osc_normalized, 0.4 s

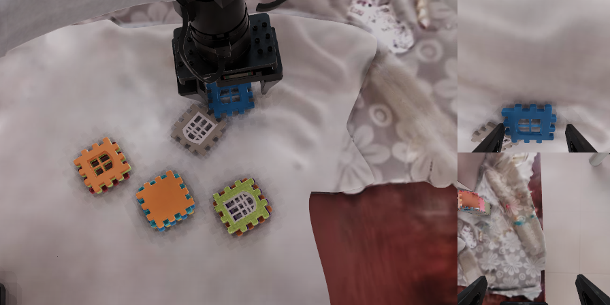R 270 -438 310, 45 2 -89, 1 -100 -2, 95. L 222 30 25, -10 -2 -99, 2 -100 2, 66. Camera -118 13 711, 36 4 -93, -11 -99 -9

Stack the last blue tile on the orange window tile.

[0.000, 0.000, 0.000, 0.000, 0.000, 0.000, -1.00, -0.001, 0.001, 0.002, 0.000, 0.003, 0.001, -0.39]
